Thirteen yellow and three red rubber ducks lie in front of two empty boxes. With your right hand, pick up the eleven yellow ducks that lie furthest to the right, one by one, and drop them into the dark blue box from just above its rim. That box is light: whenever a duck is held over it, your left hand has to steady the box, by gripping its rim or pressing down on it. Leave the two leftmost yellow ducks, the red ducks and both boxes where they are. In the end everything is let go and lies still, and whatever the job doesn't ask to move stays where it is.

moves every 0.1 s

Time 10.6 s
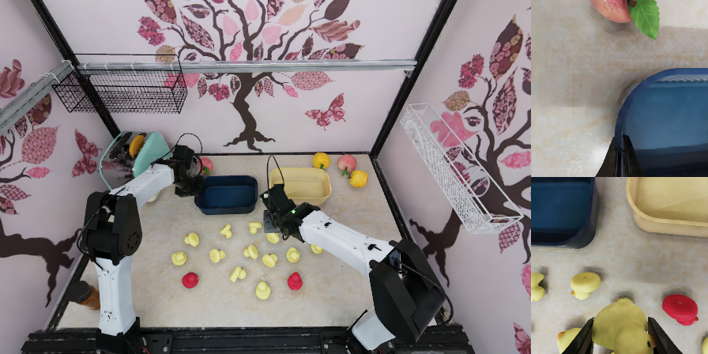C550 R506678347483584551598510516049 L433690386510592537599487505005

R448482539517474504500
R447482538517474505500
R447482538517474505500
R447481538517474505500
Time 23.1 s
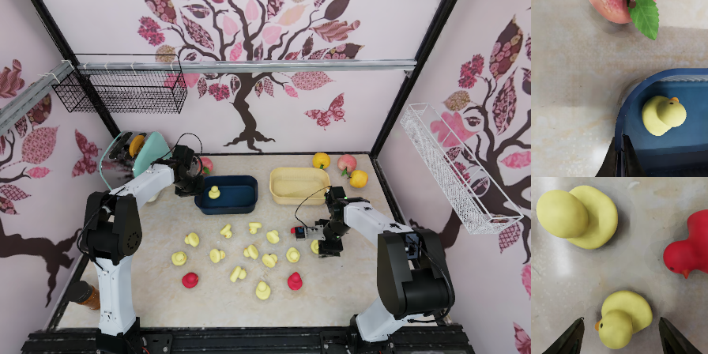C550 R547697332479598500501500600071 L433690386510592537599487505005

R496511504
R497508504
R497507503
R497507503
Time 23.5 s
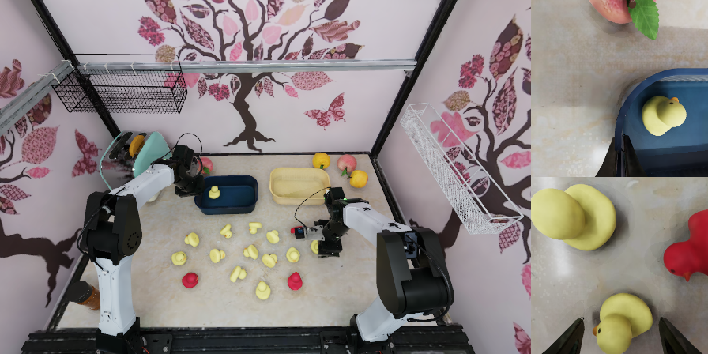C550 R547698332479598500501500600071 L433690386510592537599487505005

R497507503
R498506502
R499503502
hold
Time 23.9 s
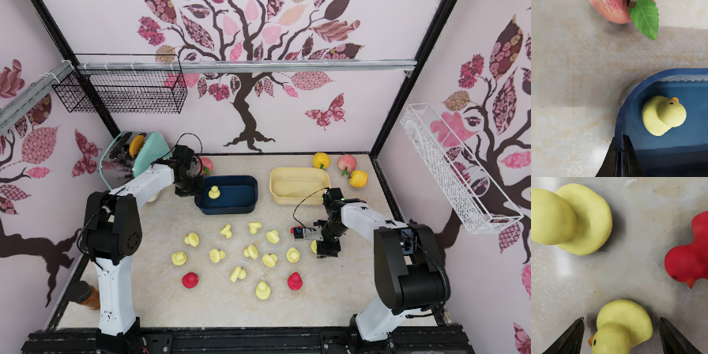C550 R546699332479598500502501600071 L433690386510592537599487505005

hold
hold
hold
R500500500500500500460
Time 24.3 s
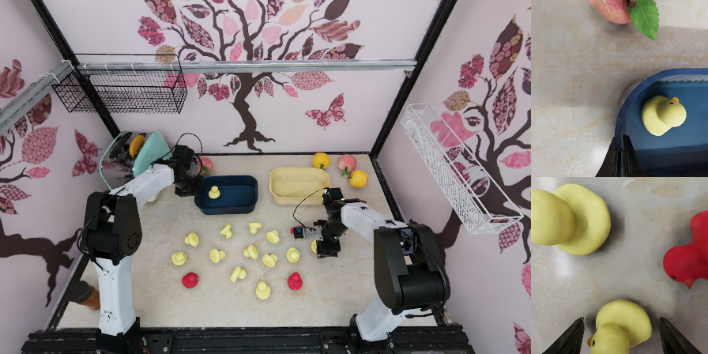C550 R546699332479598500502501600062 L433690386510592537599487505005

R500500500500500500460
R500500500500500500460
R500500500500500500460
R500500500500500500460
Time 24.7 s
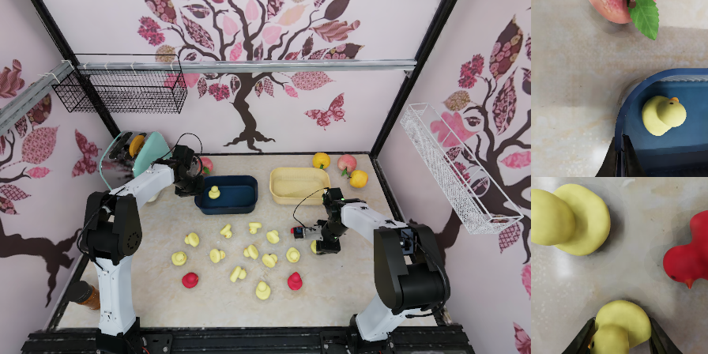C550 R546699332479598500502501600049 L433690386510592537599487505005

R500499500500500500460
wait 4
R499485500
R499471500
R493458503501501502490
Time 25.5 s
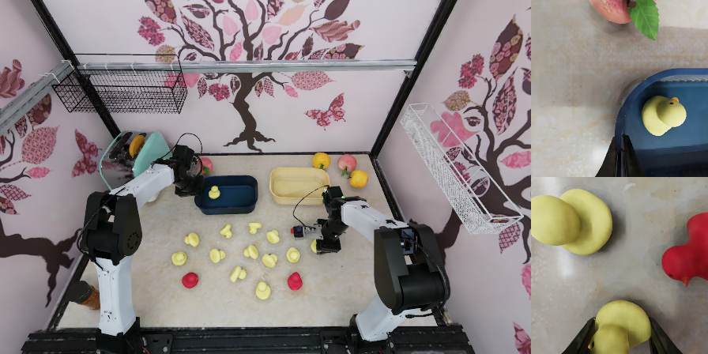C550 R546697333479598499502502600049 L433690386510592537599487505005

R488451505503502503490
R480453506503503504490
R473459506502505506490
R467466508501506507490
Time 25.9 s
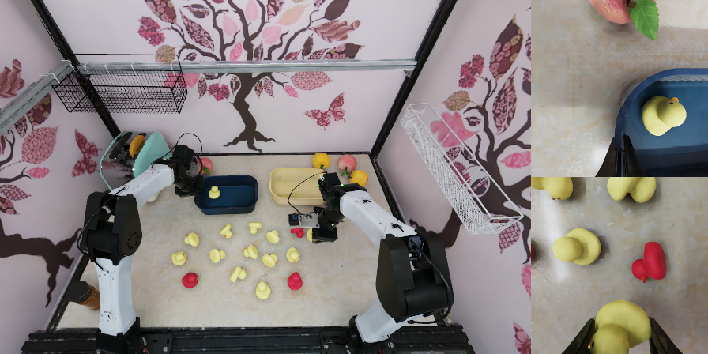C550 R541685336478597503503498600049 L433690386510592537599487505005

R464471510501507508490
R461475513501508508490
R460481515501508509490
R459486517501508509490
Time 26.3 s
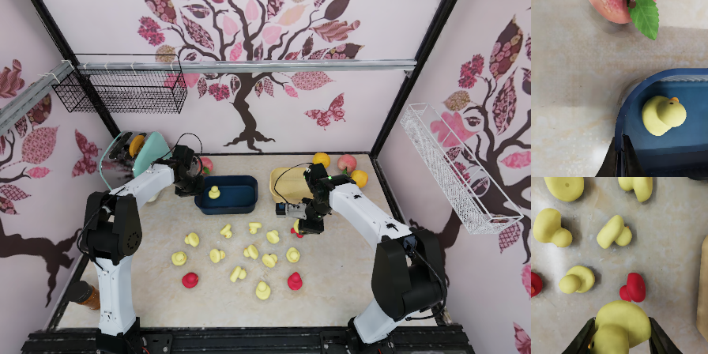C550 R530678340473596507508495600049 L433690386510592537599487505005

R458488519501508509490
R457488522503508509490
R455488525504509509490
R455489525504509510490
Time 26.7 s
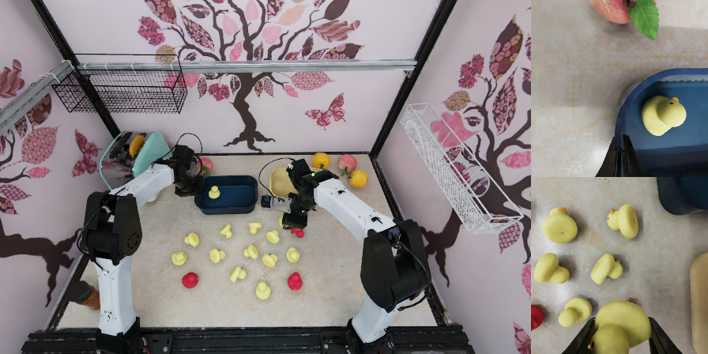C550 R516676345469595509515496599049 L433690386510592537599487505005

R455490527505509510490
R455491527505508510490
R454491528505508510490
R454490528506508510490
